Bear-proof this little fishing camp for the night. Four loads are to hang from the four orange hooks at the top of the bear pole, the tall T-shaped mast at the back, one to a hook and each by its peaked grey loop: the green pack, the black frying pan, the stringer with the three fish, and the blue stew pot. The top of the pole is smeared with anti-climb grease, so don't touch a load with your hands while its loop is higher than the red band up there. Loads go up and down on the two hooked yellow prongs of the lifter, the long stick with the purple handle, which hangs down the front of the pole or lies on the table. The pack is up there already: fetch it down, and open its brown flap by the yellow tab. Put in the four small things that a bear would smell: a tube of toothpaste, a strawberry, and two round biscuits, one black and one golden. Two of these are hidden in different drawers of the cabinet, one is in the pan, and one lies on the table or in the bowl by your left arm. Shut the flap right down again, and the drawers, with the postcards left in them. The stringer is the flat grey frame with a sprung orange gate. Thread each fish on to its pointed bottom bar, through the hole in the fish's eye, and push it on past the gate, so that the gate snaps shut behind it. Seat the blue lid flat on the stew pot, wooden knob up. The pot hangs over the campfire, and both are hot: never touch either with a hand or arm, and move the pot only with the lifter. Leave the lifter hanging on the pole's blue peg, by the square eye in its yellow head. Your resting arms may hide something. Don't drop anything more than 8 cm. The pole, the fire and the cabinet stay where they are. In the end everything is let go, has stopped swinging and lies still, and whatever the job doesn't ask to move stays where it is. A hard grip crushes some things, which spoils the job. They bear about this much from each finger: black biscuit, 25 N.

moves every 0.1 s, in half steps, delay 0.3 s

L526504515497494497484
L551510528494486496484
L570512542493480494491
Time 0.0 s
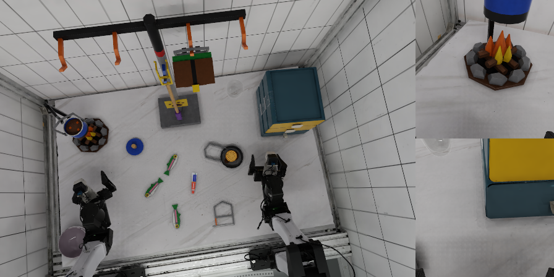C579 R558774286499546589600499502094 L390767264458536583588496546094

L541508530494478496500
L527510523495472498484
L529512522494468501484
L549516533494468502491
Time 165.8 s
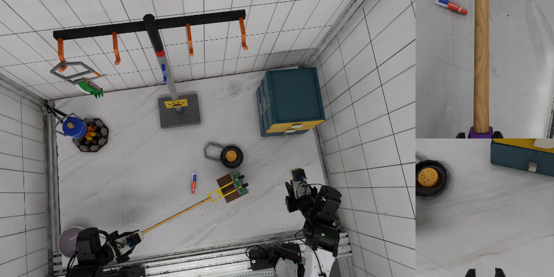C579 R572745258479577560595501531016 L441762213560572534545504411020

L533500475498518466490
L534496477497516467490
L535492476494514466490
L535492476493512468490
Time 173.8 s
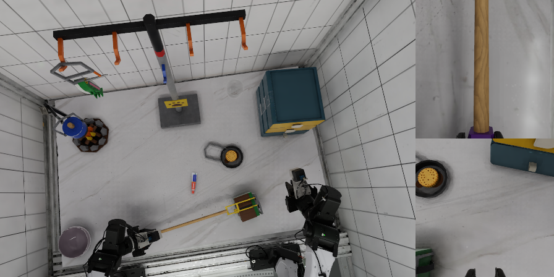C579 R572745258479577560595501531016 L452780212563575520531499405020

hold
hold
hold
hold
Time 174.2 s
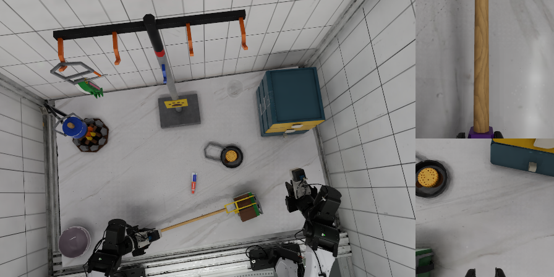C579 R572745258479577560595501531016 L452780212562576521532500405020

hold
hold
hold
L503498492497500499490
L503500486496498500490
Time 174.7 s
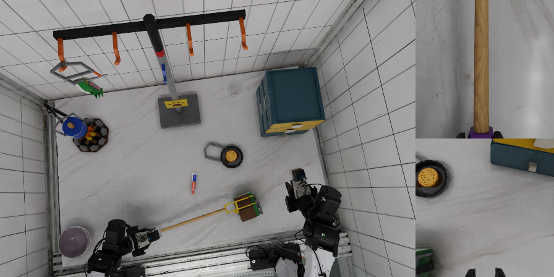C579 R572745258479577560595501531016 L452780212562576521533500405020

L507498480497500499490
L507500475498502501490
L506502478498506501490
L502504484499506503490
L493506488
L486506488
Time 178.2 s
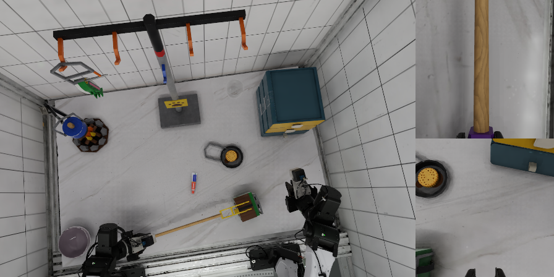C579 R572745258479577560595501531016 L447780208563575520531499405020

L505456496503492481490
L506456508502484480490
L509456520502474480490
L511458530502466480490
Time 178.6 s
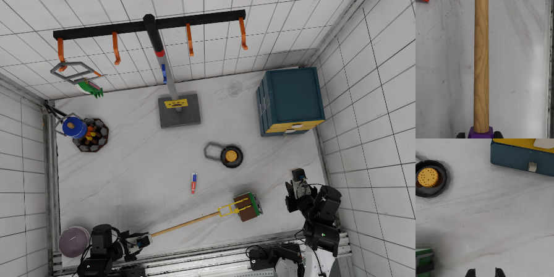C579 R572745258479577560595501531016 L446774209566570525534501406020

L513462536503458481490
L515470535501454482490
L513486531498446486490
L508494534498438490490
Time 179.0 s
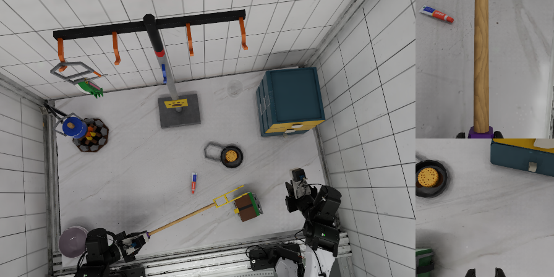C579 R572745258479577560595501531016 L447767213569563536545502411020

L504500535499434492490
L497502538499430494490
L490504542502426495490
L486500543507424495490
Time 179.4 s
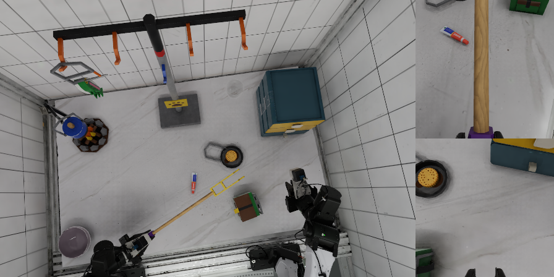C579 R572745258479577560595501531016 L453762214566557549559502419020

L480500545509422496490
L479498546511420495490
L475498548514420496490
L476496545515420496490
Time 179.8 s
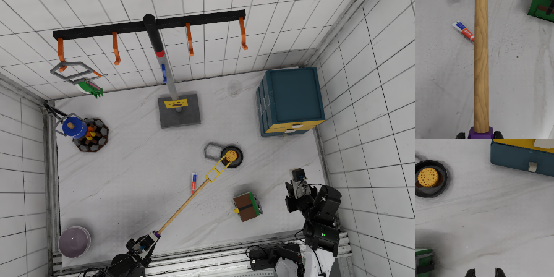C579 R572745258479577560595501531016 L457764213555559559574499432020

L473490544519422494490
L477480543520422491490
L478470544523422488490
L481468541524424485490
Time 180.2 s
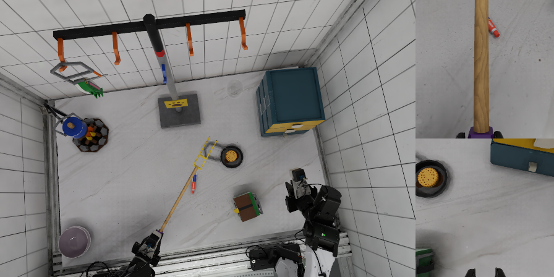C579 R572745258479577560595501531016 L458768214536562570588503453020

L474476540525426487490
L467484536523426492490
L461486536524428494490
L459488535523430497490
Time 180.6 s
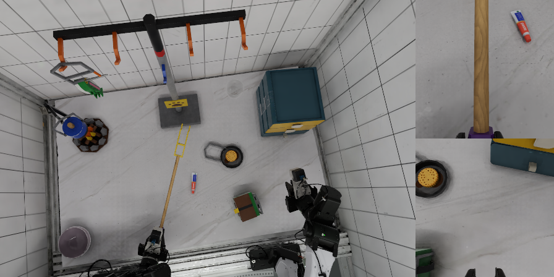C579 R572745258479577560595501531016 L458770217513563577598505480020

L449492537522432501490
L443492540521432504490
L436490543520436507490
L433490542521442508490
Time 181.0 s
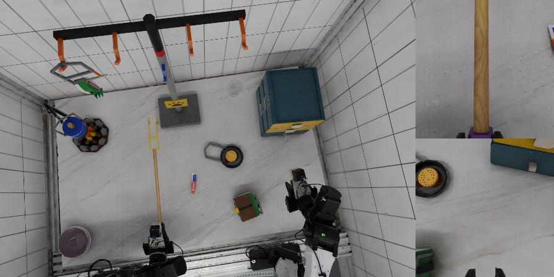C579 R572745258479577560595501531016 L457772221490562578599503510020

L431488536521450513490
L430486530518458516490
L424482515514470518490
L421478503513480520490
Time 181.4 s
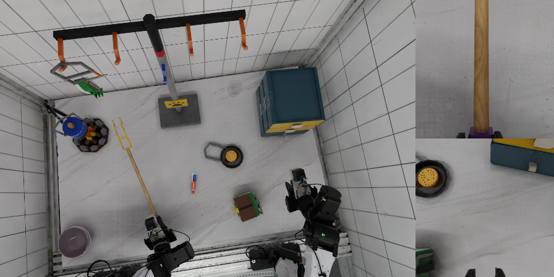C579 R572745258479577560595501531016 L452774227469562572592500540020

L424476496511488521490
L426478490509494522490
L431478492508496525490
L439482494508498525490
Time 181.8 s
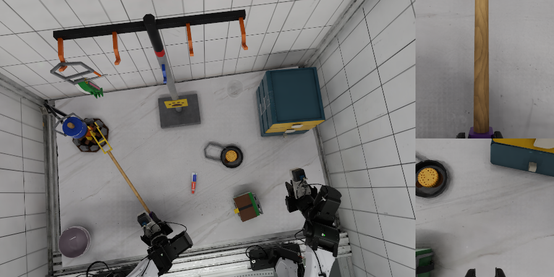C579 R572745258479577560595501531016 L446775229458562566585500553020

L446484495507498525490
L447484494507498525490
L450482495508498525490
L449484493507498525490
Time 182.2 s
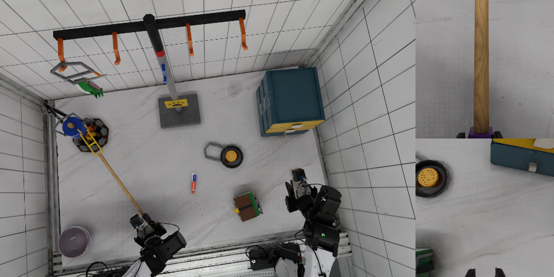C579 R572745258479577560595501531016 L440775228456562565583501555020

L449484493507498525490
L456482495508500523490
L462482497508500523490
L464482498508500523490
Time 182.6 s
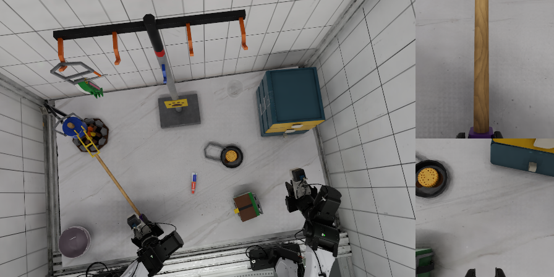C579 R572745258479577560595501531016 L437775227455562564583502556020

L467484499508500523490
L467484499508500523490
L467484499508500523490
L470484500509498520490
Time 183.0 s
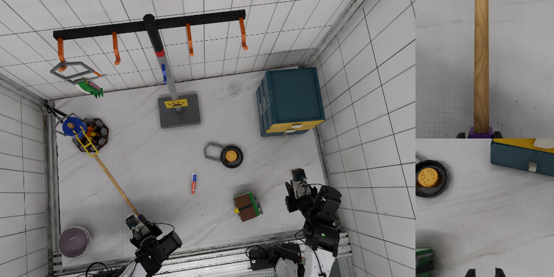C579 R572745258479577560595501531016 L436775227454562564583503556020

L477482501509498516490
L485484504509500511490
L491488504508500508490
L495492504505500502490
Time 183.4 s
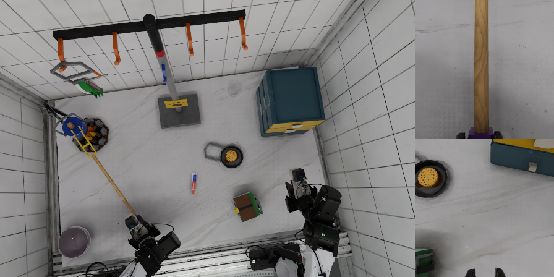C579 R572745258479577560595501531016 L433774226451559564583508556020

L501496502
L503498501
hold
hold
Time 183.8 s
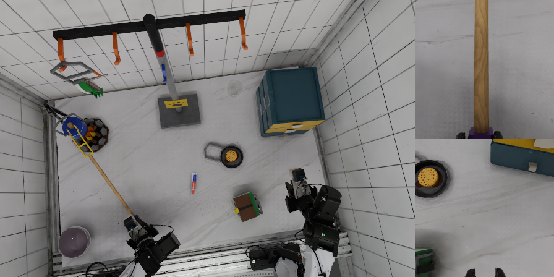C579 R572745258479577560595501531016 L432773226449555566582510556020

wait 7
L506504513498496501490
L507506525496490502490
L511506541497486503490
L514504548498486501490
L514502548498486501490
L512502543500488500490
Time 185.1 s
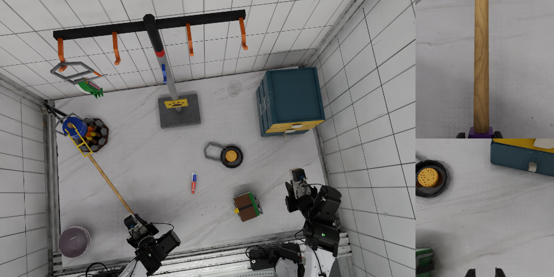C579 R572745258479577560595501531016 L432773228446555564581511558020

L511502536500490500490
L506504528498492501490
L504504524498494501490
L503504523498494501490
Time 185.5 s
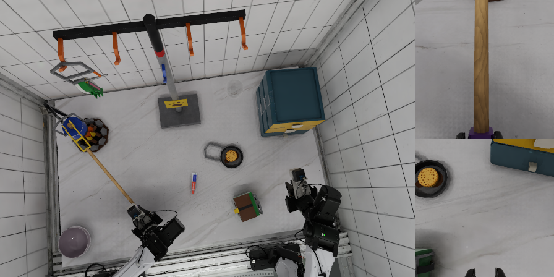C579 R572745258479577560595501531016 L434773236442555560576511564020

L503504523498494501490
L505506522498494501490
L504506520
L502506514
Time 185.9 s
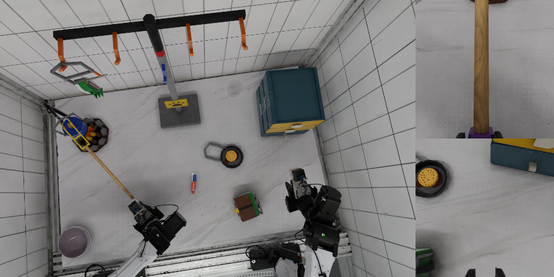C579 R572745258479577560595501531016 L435773239440555559574510566020

L499506509
L501506506
L502506506
L502506506
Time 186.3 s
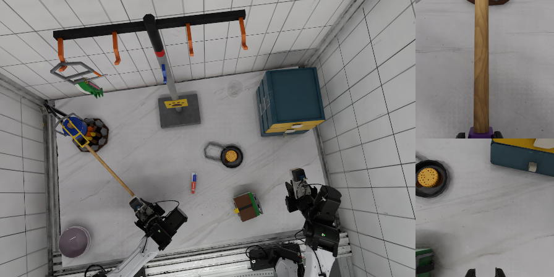C579 R572745258479577560595501531016 L435773242439555558573509568020

L502506506
L500504504
hold
hold
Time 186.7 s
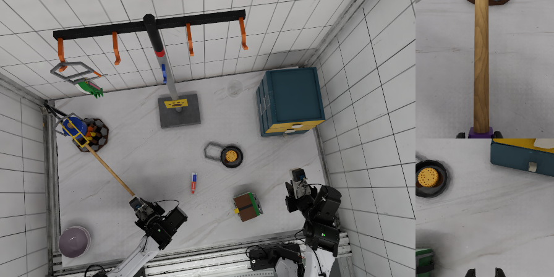C579 R572745258479577560595501531016 L435773242439555557573510568020

hold
hold
L503494503503498497490
L508486508506498493490
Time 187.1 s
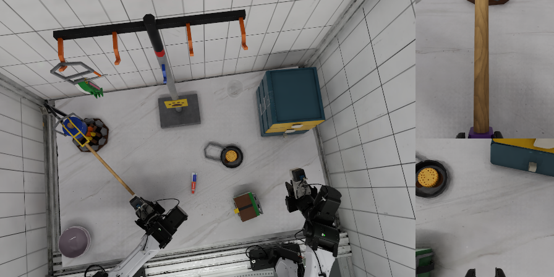C579 R572745258479577560595501531017 L435773242439555557572511568020

L511478510508498492490
L511472510509498490490
L511468510510498489490
L510464509512500488490
L511454510515500485490
L513444514519500483490
